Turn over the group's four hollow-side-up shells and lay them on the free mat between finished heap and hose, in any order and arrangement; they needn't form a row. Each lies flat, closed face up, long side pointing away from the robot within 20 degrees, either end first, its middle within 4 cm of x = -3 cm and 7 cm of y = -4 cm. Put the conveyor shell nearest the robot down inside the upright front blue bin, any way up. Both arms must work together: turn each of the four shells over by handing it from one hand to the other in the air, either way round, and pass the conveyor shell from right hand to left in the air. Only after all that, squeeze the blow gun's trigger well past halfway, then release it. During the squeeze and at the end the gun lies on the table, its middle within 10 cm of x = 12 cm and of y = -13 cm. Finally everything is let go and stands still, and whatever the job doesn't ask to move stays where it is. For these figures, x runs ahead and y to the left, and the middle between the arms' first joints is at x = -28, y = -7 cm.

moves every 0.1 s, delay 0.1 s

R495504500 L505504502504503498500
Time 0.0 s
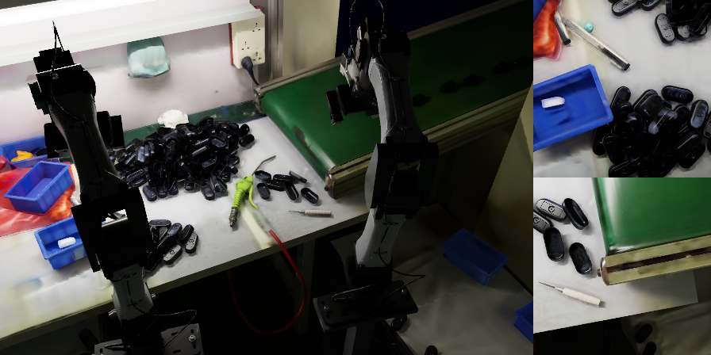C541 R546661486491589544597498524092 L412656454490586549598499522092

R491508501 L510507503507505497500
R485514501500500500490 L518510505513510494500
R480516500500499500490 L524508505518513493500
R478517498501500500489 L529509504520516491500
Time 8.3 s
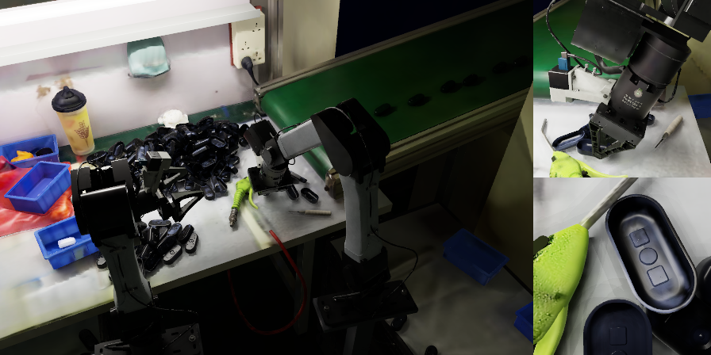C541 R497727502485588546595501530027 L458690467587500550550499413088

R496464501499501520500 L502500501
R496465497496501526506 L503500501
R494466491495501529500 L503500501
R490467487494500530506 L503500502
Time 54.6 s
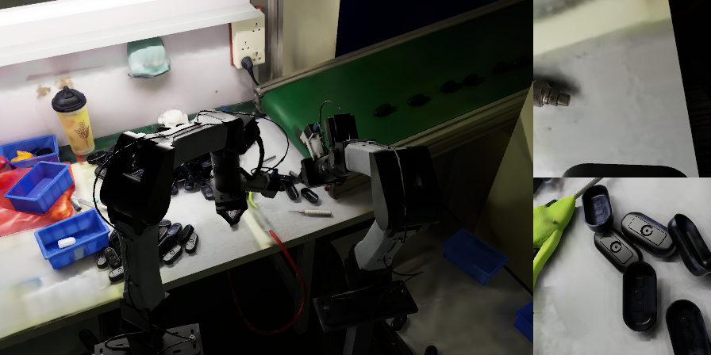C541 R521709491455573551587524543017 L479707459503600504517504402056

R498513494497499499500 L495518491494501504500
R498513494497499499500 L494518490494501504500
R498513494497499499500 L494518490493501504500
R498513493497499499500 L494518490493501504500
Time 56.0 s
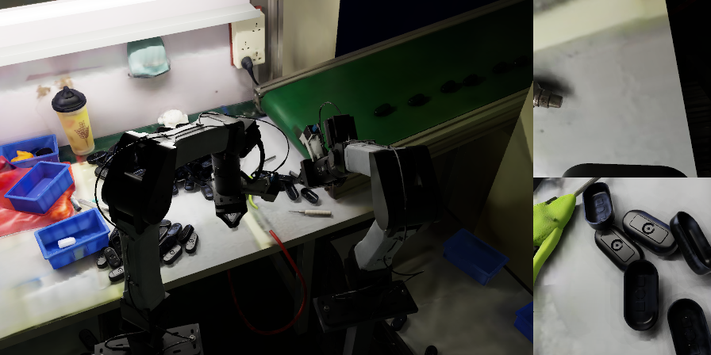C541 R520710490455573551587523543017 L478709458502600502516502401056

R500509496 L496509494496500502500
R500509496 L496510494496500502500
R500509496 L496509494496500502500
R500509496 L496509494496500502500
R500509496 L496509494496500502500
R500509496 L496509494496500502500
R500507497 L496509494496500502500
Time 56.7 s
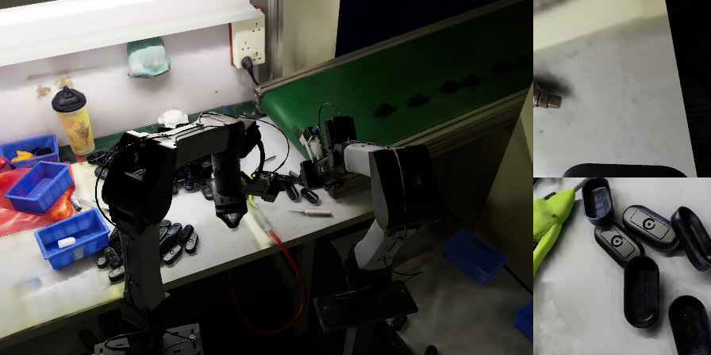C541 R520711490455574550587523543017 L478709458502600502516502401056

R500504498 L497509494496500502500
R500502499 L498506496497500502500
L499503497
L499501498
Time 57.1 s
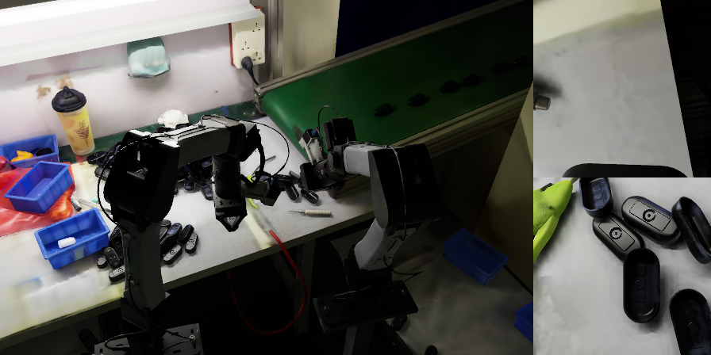C541 R520712489456575549587524543017 L478711457500600500516500401056

L499501498
L499501498
L499501498
L499501498
L499501498
L499501498
hold
R493506509501500499500 L499512499
R486512519503500499500 L499524500
R484520522502501498500 L498533500
R487522520 L498533500
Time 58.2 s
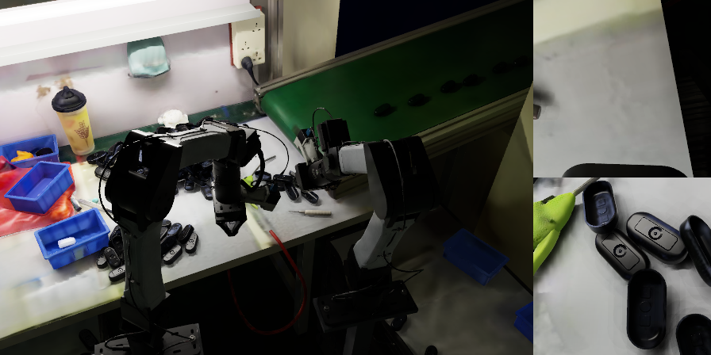C541 R517715493455573551587522545017 L478716456500600499516499401056

R490520517500502498500 L498528500
R492515516 L499522501
R494508512 L499514501
R496505511 L500512501
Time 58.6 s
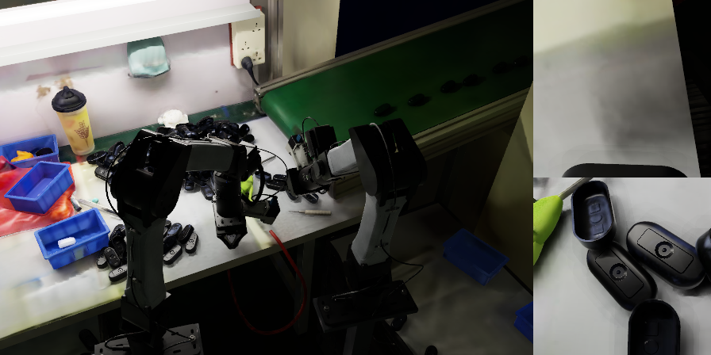C541 R513723497456574551587521545017 L477726456499600498516498401056

R496502511502502500500 L500511502
R496503510 L500511502
R497503509 L499509501
R498503508 L500507502
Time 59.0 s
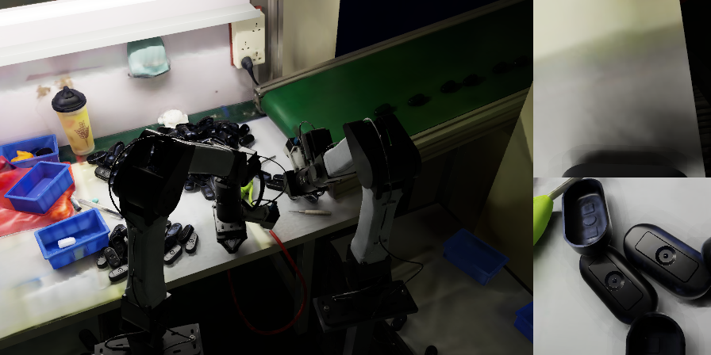C541 R511726499457574551587520544017 L477729456499600498516498401056

R498502507 L500507502
R499502504 L500505502
R500502501499500500500 L500503502
R501502500 L500502502
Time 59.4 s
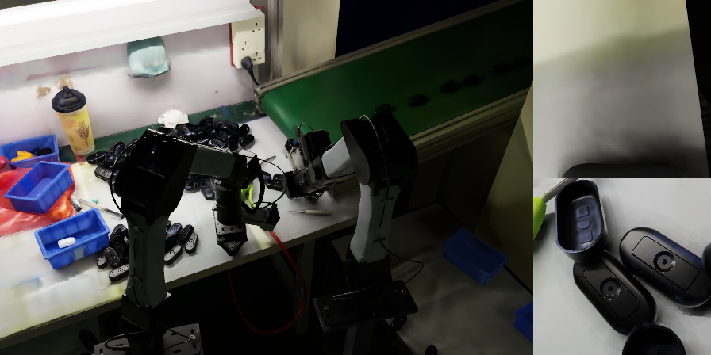C541 R511727500457574552588520544017 L477731456499600498516498401056

R501502499 L500502502
L500502502
L500502502
L500502501
L500502501
L500502501
hold
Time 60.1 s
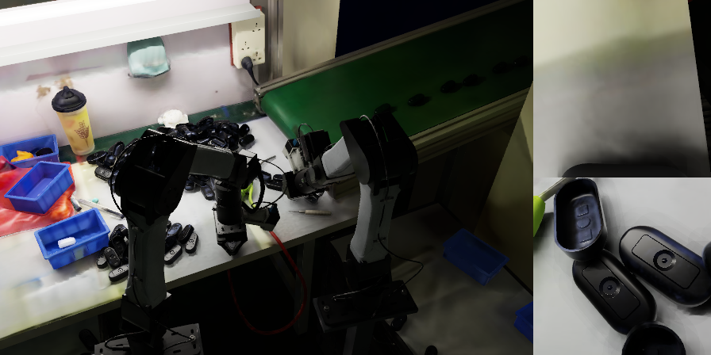C541 R511727500457574551588520544017 L477731456499600498516499401056

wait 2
R501499502
R500499502
R500499502
R500498502
R500498502
R500498502500501500495 L500501499500500500528
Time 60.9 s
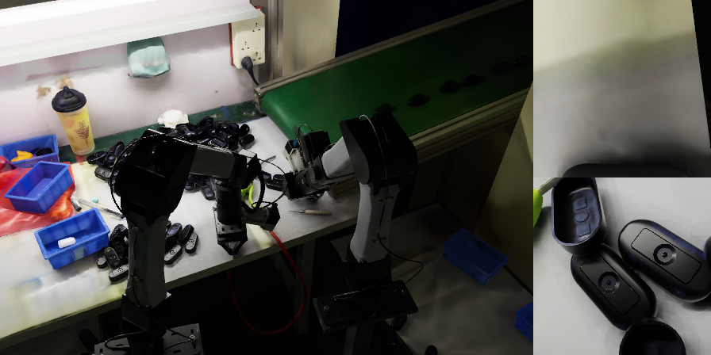C541 R511728500458575551588520544017 L478731456499600499516499401056

R500498502500501500495 L500501499500500500528
R500498503500500500494 L499499498499500500515
R499497503501500500495 L498500497
R499497503501500501495 L499500496
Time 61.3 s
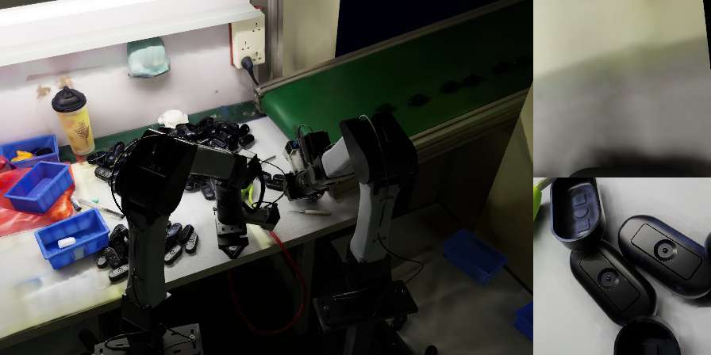C541 R511728499458576550588520544007 L478731457500600500516500401083

R499496504501500501495 L499499496
R499496504 L499500496
R500496504 L499499496
R500496504 L499499496
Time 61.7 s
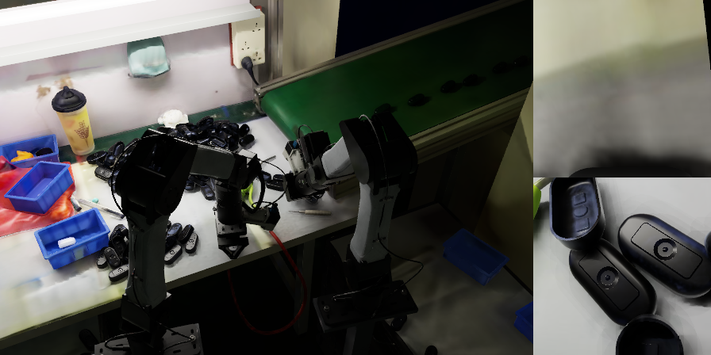C541 R511728499458576550588520544002 L478731457500600500516500401083

R499496504 L499500496
R499496504501500500506 L499500496
R499496504 L499499496
R500496504 L499499496
R500496504 L499500496
R500496504 L499500496
R500496504 L499499496
R500496504 L499499496
R499496504 L499500496
R499496504 L499500496
R499496504 L499499496
R499497504 L499499496
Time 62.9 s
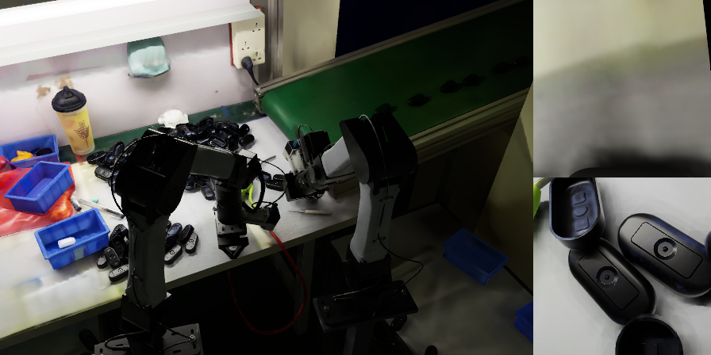C541 R511728499458576550588520544002 L478731457500600500516500401083

R499497504 L499500496
R499497504 L499500496
R498488506504501501500 L501492498501500499500
R498479507507501502500 L502484501504500497500
R498472509509500503500 L503477503506500496500
R497464510511500504500 L503469505509500494500
R497458508509500504500 L504459506509500494500
R497455506507500503500 L504454506507500495500
R497456506505500506500 L505456506507497492500
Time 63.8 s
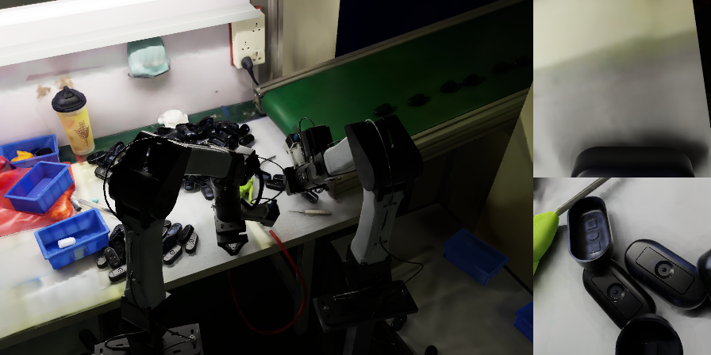C541 R511721500457573553587519544002 L477727457501600503516503401083

R497459507504500509500 L508457511510495487500
R493465501500500515500 L507457512512492480500
R489468496498499519500 L505459511512489476500
R484469490496498522500 L500466504509489474500
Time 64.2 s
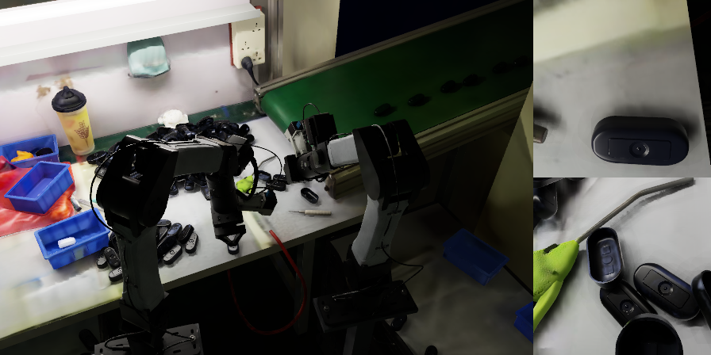C541 R511712501452569553586527543002 L477718459513598512522510403083

R481470487495497523500 L499470500507490473500
R480472484494497523500 L498471500507491472500
R481474482492497523500 L499469500508492472500
R481477481491496523500 L499469500508493471500
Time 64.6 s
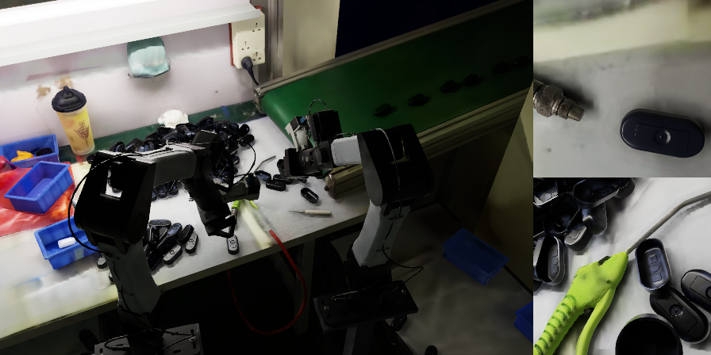C541 R505706497438562548578546542002 L473714461533592523535511407083

R482479480491496523500 L500469500509494471500
R482482478490495523500 L499469499509495471500
R483484475489495522500 L499468498509496471500
R483485474488494521500 L499467499509497470500
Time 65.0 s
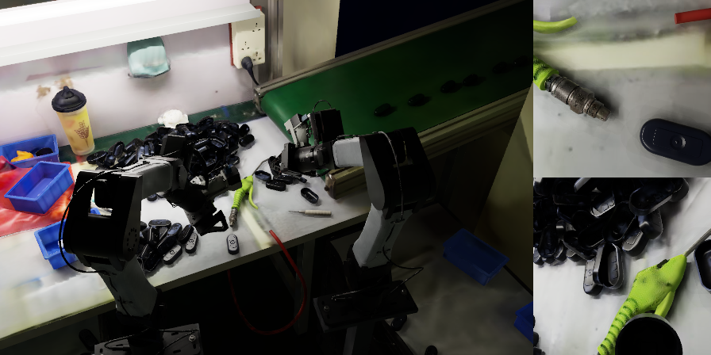C541 R501701494427553543568562540002 L470711462550580533544510411083

R483485474488493521500 L499466499510498470500
R483484473487492520500 L498466498510500470500
R483485472486492520500 L497465497510501470500
R483485471486491519500 L497463497511502471500
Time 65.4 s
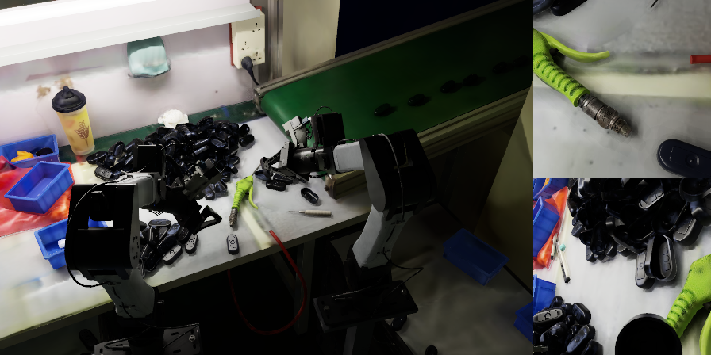C541 R496698490416542535553577535002 L466707464565561545552507415083

R482486470486490519500 L497463497512503471500
R481486468485489518500 L496462496512505471500
R480488467484488518500 L494463495511506471500
R481490467482488516500 L495467494509507473500
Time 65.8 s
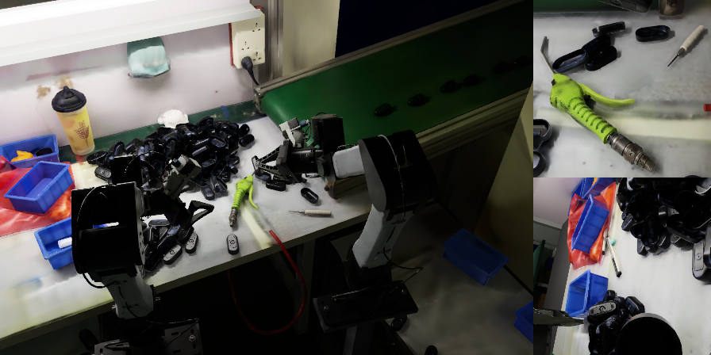C541 R490691485407526526533589531002 L461698467578531555555510417083

R482493467480487515500 L496472492505508474500
R482496467479487514500 L498476491501509478500
R483497467478486513500 L499481490496508480500
R483498467477486511500 L501484492494507484500
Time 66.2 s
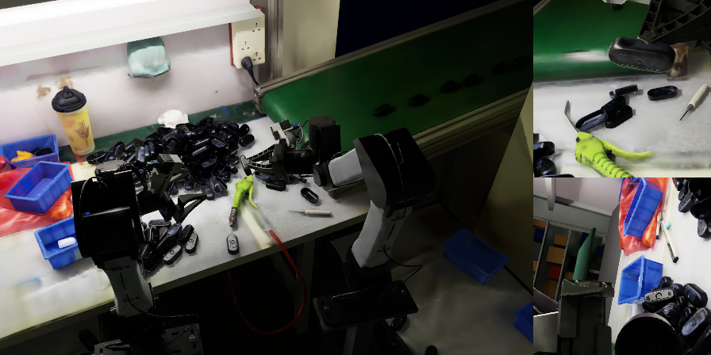C541 R485686480402513515516595525002 L458692468583509555553515417083

R484498468477486510500 L502488493491506485500
R489502474480489506500 L502492495490505489500
R493505479482491503500 L507496497489504491500
R496505482487493502500 L510495499493503494500
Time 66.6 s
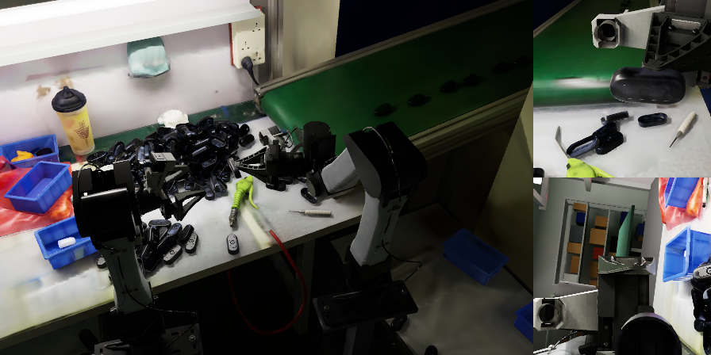C541 R480684474400502504503599512002 L459689468586500551551509414083

R496503483490494502500 L512494500496502496500
R497505484492494501500 L512495501496501497500
R497505486493495500500 L508494502
R498509488494496499500 L503496503
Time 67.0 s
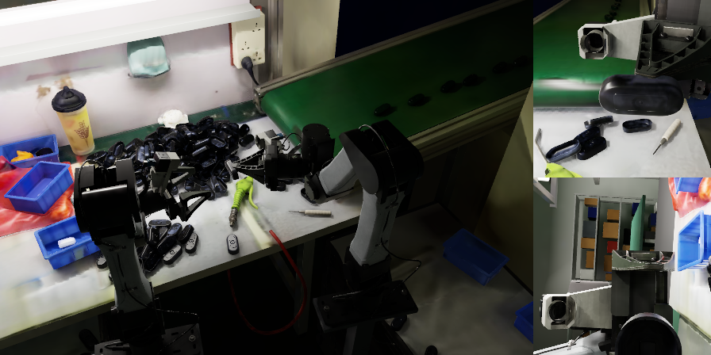C541 R479683472400500500500600505002 L462689467588499548548503412083

R499511490495496499500 L500499503498499499500
R499514491495497498500 L500501503497499499500
R499514491495497498500 L500501503497499499500
R500510490497497499500 L500499503
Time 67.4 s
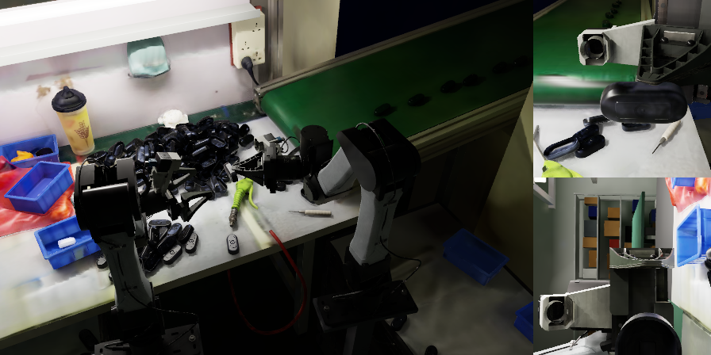C541 R478685472400500499500600501002 L463691468587500549549501413083

R500509490497497499500 L501497502
R500506490498497499500 L501496501
R500505490499497500500 L501495501
R500505490499497500500 L501495501
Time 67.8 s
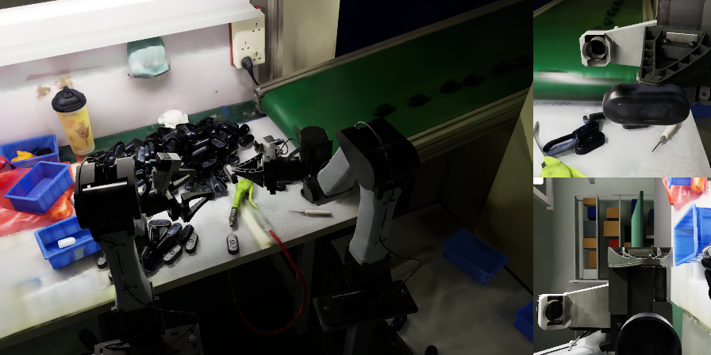C541 R478686472400501499501600499002 L463691468587500549549499413083

R500505489499497500500 L501495501
R500505489499497499500 L501495501
R500505489499497499500 L501495501
R500505489499497500500 L500494501
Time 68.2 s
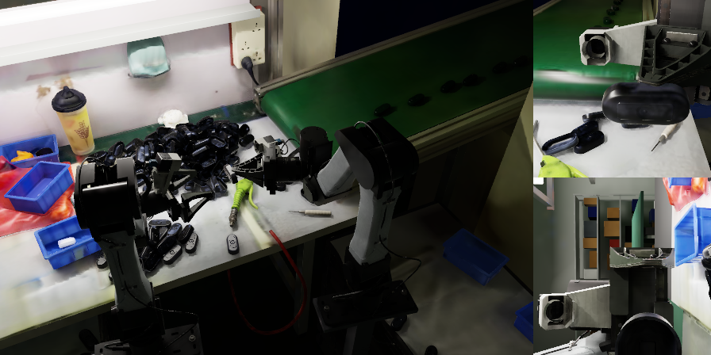C541 R478686472400501499501600499002 L463692468587500549549498413083

R500504489500497500500 L500493501
R500504489499497500500 L500493501
R500505490499497499500 L500493501
R500505490499497499500 L500493501
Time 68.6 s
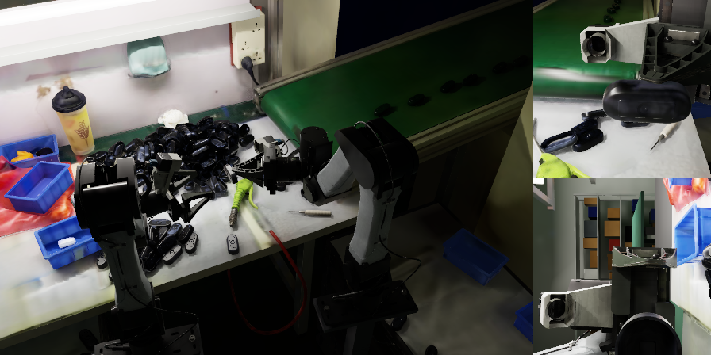C541 R478686472400501499501600499002 L463692468587501549549497413083

R500505490499497499500 L512493504
R500504489500497500500 L522493506
R500503489500497500500 L519493507
R500504489500497500500 L515492508502496500500
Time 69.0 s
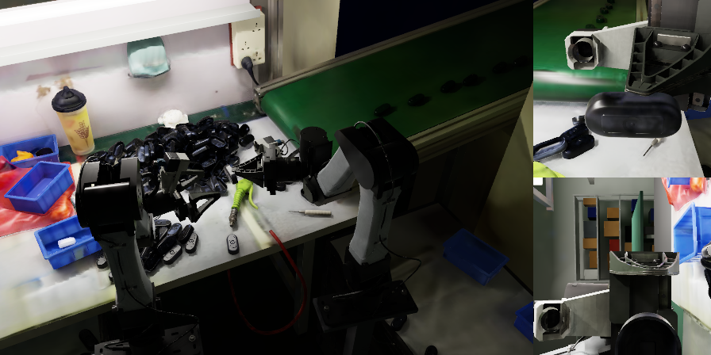C541 R478686472400501499501600498002 L468692468588501547547497412083

R500504490500497500500 L513492509502496500500
R500504490500497500500 L514492508502496500500
R500504489499497500500 L510492507502496500500
R500505489499497499500 L508492506503497500500
